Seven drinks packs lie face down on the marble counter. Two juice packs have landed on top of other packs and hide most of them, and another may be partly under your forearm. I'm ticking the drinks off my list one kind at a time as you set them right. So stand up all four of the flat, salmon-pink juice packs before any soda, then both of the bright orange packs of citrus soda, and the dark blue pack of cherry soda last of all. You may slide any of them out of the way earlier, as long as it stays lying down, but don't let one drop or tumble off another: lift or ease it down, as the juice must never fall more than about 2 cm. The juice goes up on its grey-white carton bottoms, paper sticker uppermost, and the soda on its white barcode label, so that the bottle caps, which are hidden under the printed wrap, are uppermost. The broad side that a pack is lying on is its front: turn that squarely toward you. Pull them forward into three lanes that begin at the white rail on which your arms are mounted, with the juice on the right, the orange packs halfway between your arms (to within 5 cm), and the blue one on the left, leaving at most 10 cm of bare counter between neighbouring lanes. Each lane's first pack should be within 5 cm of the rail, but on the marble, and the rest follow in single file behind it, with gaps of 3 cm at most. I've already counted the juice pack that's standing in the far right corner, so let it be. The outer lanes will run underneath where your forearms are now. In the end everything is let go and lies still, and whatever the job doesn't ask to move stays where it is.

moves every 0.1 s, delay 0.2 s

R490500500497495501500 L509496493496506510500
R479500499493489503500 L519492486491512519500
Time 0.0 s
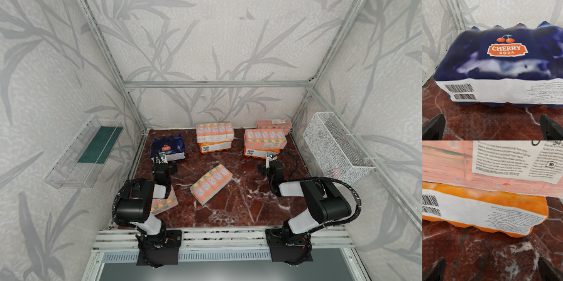C550 R586706380515544588598480493093 L428703378473537589596508525093

R467497497490484504500 L527486479488518530500
R457489498490480506500 L532483476487522537500
R451485498489478507500 L530490472486523542500
R450489494487477506500 L528497470485523545500
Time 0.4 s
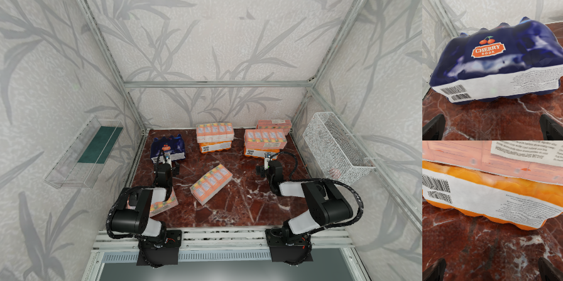C550 R581708378507552585598482503093 L435699375479538590596525512093

R450494489485476506500 L525501468485523546500
R451496486484476507500 L523500469486524547500
R452495486485476508500 L520501468488524546500
R453492487486477509500 L517502468489524546500
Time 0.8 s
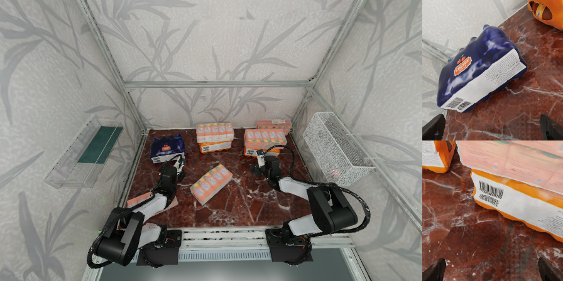C550 R567706376486562577596490526093 L447695368489541591578560483093

R453492488486476511500 L515504468491524545500
R453494488485476511500 L514505468491524545500
R454497488485475512500 L514507467492525544500
R453496487485474513500 L513508467493525543500
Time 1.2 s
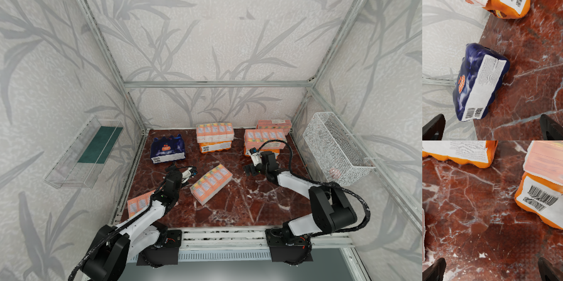C550 R555704374466570563589503546093 L456692359497544590539583461093

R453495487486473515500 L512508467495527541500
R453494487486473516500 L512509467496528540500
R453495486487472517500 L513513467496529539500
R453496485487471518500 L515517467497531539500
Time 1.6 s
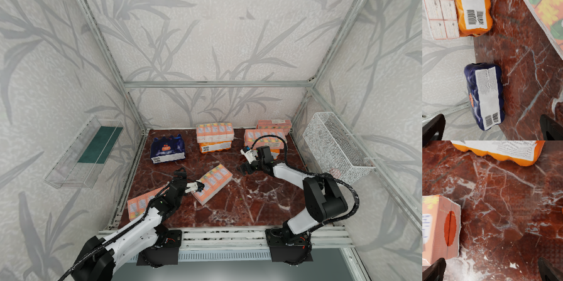C550 R543704372446572543576520562093 L463693349506548587493588452093

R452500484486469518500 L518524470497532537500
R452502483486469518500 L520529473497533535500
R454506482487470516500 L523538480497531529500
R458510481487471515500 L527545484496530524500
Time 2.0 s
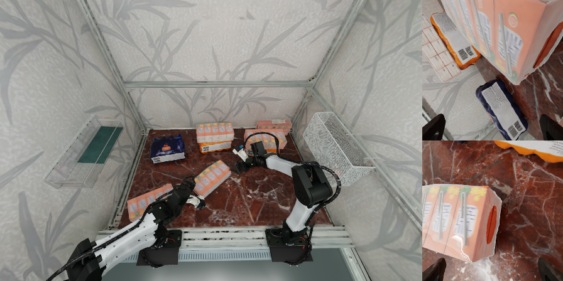C550 R531707372428567518555539574093 L471696339518554582449577461093

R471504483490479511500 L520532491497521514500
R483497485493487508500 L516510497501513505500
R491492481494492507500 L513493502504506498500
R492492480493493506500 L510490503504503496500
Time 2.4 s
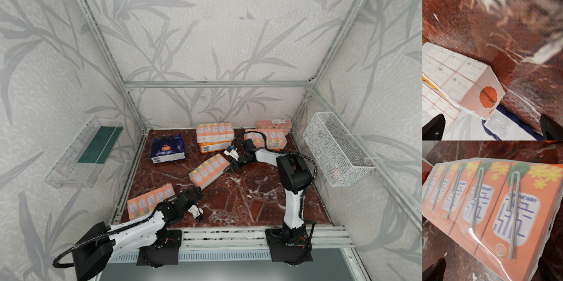C550 R521712372421561497534549580093 L475711334522567571422555472093

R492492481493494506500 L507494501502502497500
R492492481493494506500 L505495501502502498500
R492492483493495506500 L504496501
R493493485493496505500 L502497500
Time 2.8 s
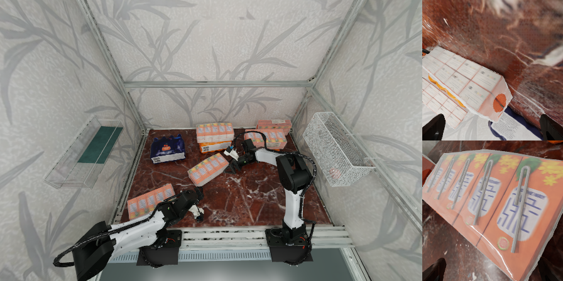C550 R521712371421560495532549581093 L477709334525565572421557476093

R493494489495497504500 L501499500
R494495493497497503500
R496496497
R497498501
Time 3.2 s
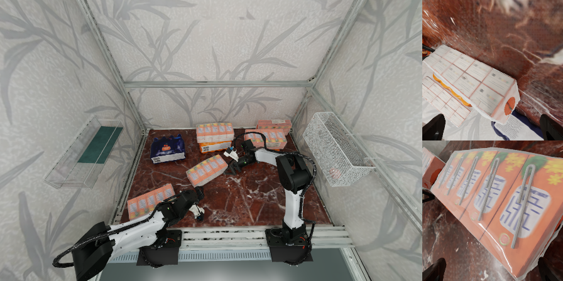C550 R520710367419557489528555579093 L478708334527563573422559478093

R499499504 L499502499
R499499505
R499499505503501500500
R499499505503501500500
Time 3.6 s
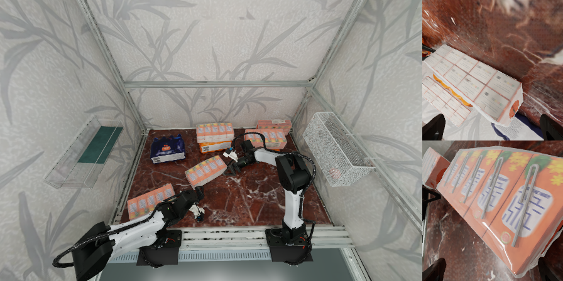C550 R519710366418556487526557578093 L478708334527563573422559478093

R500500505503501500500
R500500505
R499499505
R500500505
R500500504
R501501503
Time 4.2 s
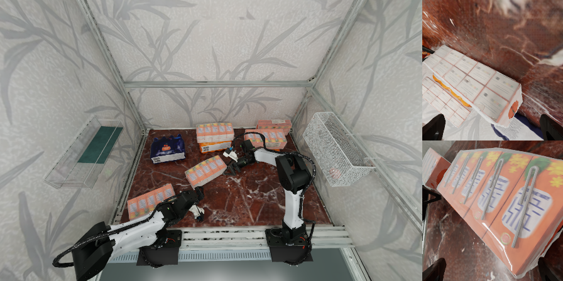C550 R519709366418556487526556578093 L478709334527563573422558478093

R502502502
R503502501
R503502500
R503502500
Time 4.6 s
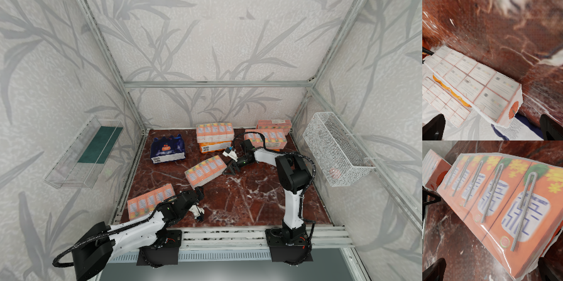C550 R518709367417555488525555580093 L478709334527563573422558478093

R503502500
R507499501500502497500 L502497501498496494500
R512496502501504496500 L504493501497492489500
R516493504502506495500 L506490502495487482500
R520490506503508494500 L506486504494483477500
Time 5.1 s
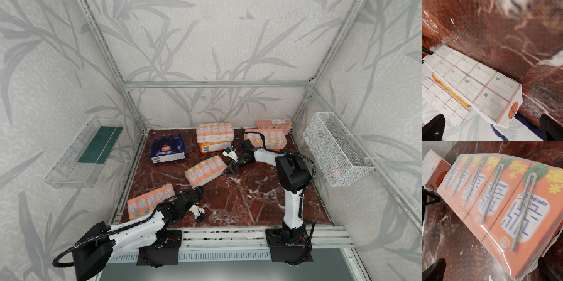C550 R518709367417555488525555580093 L478709334527563572423560477093

R521489508502509494500 L505483508493478471500
R522491511501510493500 L504479511492474467500
R520495511500510493500 L502477514492470462500
R517498510499510494500 L501476516492467458500
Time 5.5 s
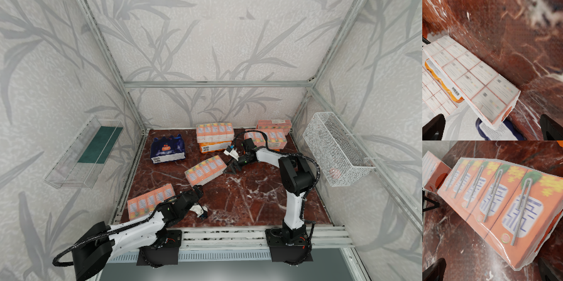C550 R520706368418557493529552581093 L479708334528563572441571462093

R513498509498509495500 L498477518492465456500
R511497510498508495500 L497477520492464454500
R509497511499508496500 L496477520493463453500
R507496512500508496500 L495477520493463452500
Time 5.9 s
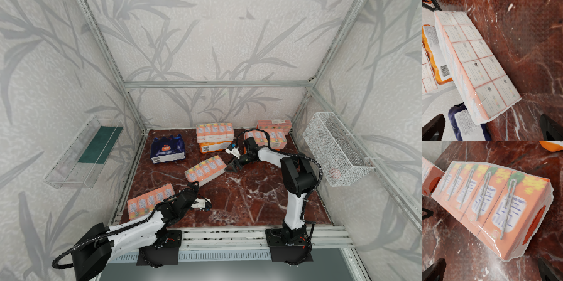C550 R522705370420559497535552578093 L479706336528561574482580442093

R504495513500507497500 L495478519494464452500
R503495514501507498500 L493479518494464453500
R503494515502507499500 L492480517495464453500
R502495516502506499500 L490482516495464453500
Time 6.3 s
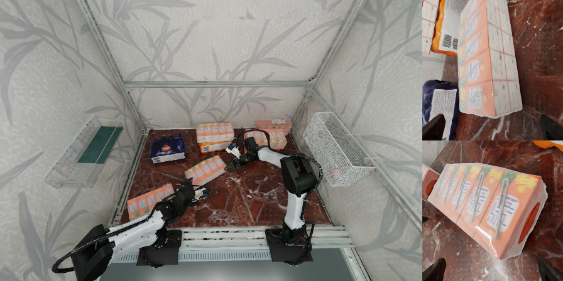C550 R522706371420561499539553575093 L477703340526556579535570438093

R501496515503506499500 L489484516495465453500
R500496515503506499500 L488487515495465454500
R498498514503506499500 L489493515494466454500
R496500513503505499500 L489498515493467454500
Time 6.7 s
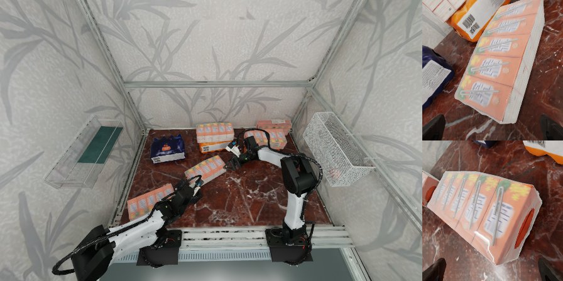C550 R521705374420559502541553574093 L475700343523551583578541453093

R493503511503505498500 L491505515492469455500
R492505510502505497500 L493511515491472457500
R490509508502505496500 L498516514490476459500
R489511507501505495500 L503518514489480460500
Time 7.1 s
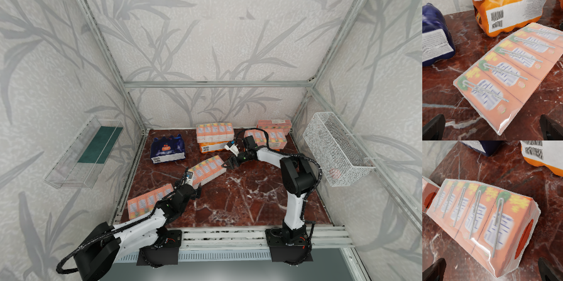C550 R518703375419558505541552575093 L472702346518550585598501479093

R494512508501504495500 L506508511494487470500
R500511508500504496500 L506499508498492480500
R505509510500505497500 L505493506501496488500
R506506511501505497500 L502494505501498493500
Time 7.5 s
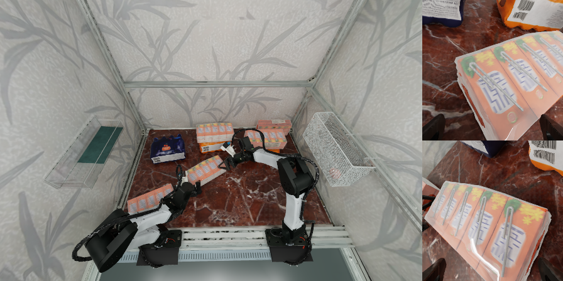C550 R514704374420559505542550576093 L472709348517555582595469501093

R506506510501504497500 L501496504501499497500
R506506509501504497500 L499497504
R505505508500503498500 L499497503
R504503506 L499498502
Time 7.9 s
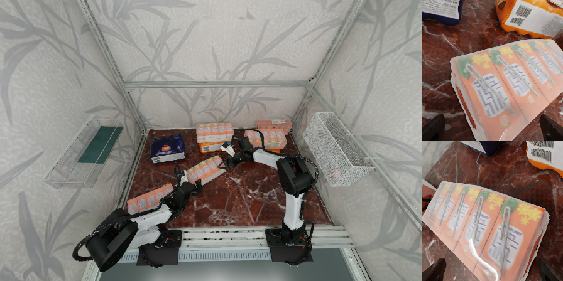C550 R514705375420560506543549575093 L473708349519553582592462503093

R502501504
R502499503
R501498503
R501498502
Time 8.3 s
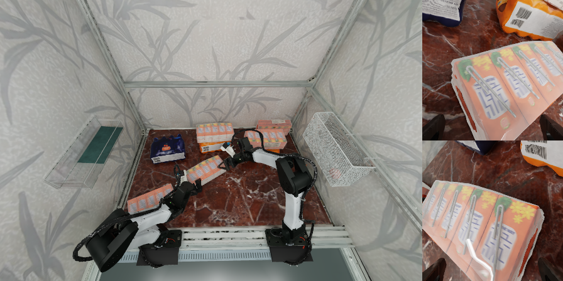C550 R514707376422562507546549574093 L473708349519553583592461503093

hold
hold
R500501498
R500501498
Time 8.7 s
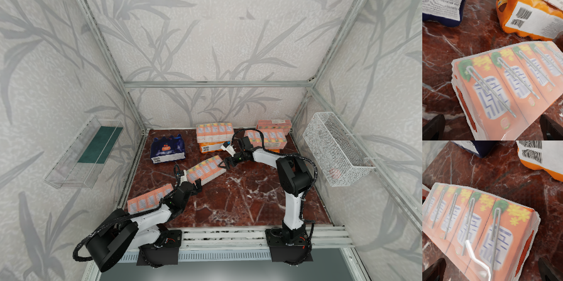C550 R514706377421561508546548575093 L472708350519553583592462503093

R500501498
R500501498
R500501498
R500501498
R500501498
R500501498
R500501498
R500501498
R500501498
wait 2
R495504496 L505503504
R491507493500501500500 L510506508
R489508493 L513507510
R488509493 L512504510501500498500
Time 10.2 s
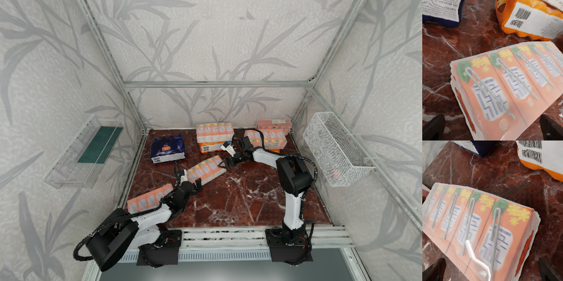C550 R514706377421561509546549574093 L473708350519553582593462503093

R489505495501500500500 L512496508503501496500
R491503496 L511494505504502496500
R493504495501499500500 L512494504503502495500
R492504493500498500500 L513495503503503496500
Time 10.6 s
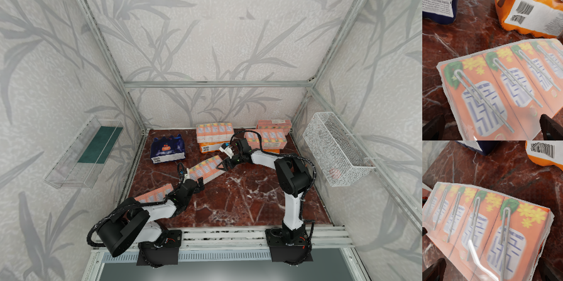C550 R511707375421561507545550574093 L475710353518554582593463504093

R491503491500498501500 L514495502502503496500
R491503491 L512496501502503496500
R491503491 L511496500502503496500
R491503491500497501500 L511496500502503496500
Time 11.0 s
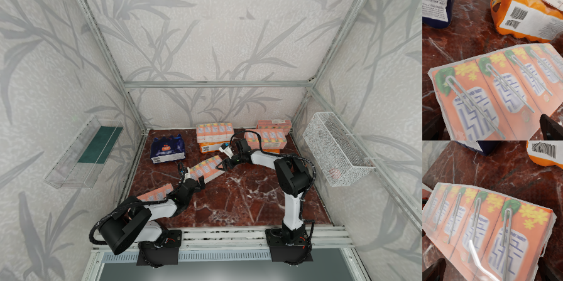C550 R511708375421560508546551573093 L477709354520552583592461502093

R491502491500497501500 L511496500501503496500
R492502491500497501500 L511496500501503496500
R492502491499497501500 L511496500501503496500
R493501491499497501500 L511496500501503496500
